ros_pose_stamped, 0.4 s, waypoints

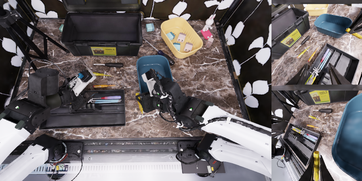R 203 -35 121, 40 63 -66, 43 -77 -48, 14. L 231 161 152, 54 -54 -65, -77 -62 -12, 54. Camera 0 0 700, 38 -3 -93, -1 -100 3
right_pose: {position: {x: 0.2032, y: -0.0352, z: 0.1211}, orientation: {x: -0.900, y: -0.146, z: -0.271, w: 0.309}}
right_gripper: {position: 0.0141}
left_pose: {position: {x: 0.2306, y: 0.1607, z: 0.1519}, orientation: {x: 0.806, y: -0.416, z: 0.400, w: 0.129}}
left_gripper: {position: 0.0543}

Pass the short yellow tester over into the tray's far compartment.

right_pose: {position: {x: 0.2197, y: -0.0270, z: 0.1811}, orientation: {x: -0.802, y: -0.218, z: -0.332, w: 0.446}}
right_gripper: {position: 0.0000}
left_pose: {position: {x: 0.2423, y: 0.1010, z: 0.1930}, orientation: {x: 0.747, y: -0.327, z: 0.504, w: 0.283}}
left_gripper: {position: 0.0555}
